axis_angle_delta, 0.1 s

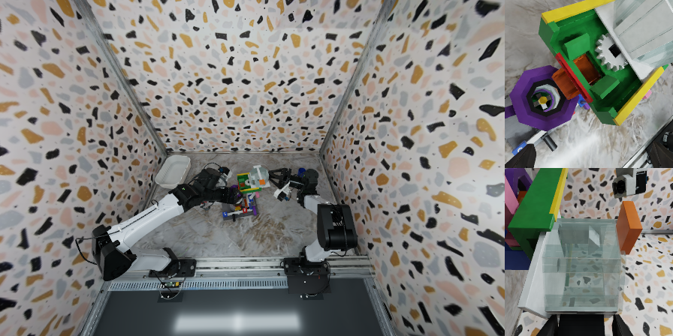R 346 -150 255, 32 95 3, -1 -3 100, 44. L 256 28 234, 40 -59 -70, -40 -80 45, 93. Camera -138 -48 898, 64 -2 -77, -1 -100 1

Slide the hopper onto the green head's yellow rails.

right position: -0.5 1.1 -0.1; rotation: -0.23 0.38 -0.90 0.6; gripper: 4.5
left position: 0.0 0.0 0.0; rotation: -0.70 -0.66 0.28 0.1; gripper: 9.4
